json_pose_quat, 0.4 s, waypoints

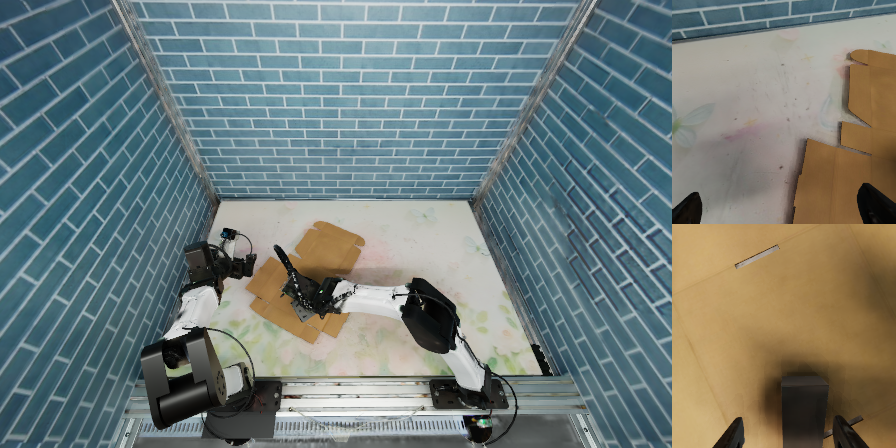R 251 150 39, 36 27 -89, 61 -80 0, 53. L 368 358 148, 82 -18 -55, -21 -98 1, 92. Camera -121 66 888, 64 -1 -77, -1 -100 1
{"right": {"position": [0.251, 0.150, 0.039], "rotation": [0.074, -0.922, -0.311, -0.219], "gripper": 0.053}, "left": {"position": [0.368, 0.358, 0.148], "rotation": [0.055, 0.875, -0.088, 0.472], "gripper": 0.092}}

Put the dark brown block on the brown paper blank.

{"right": {"position": [0.262, 0.154, 0.022], "rotation": [0.082, -0.921, -0.306, -0.225], "gripper": 0.054}, "left": {"rotation": [0.055, 0.876, -0.087, 0.472]}}
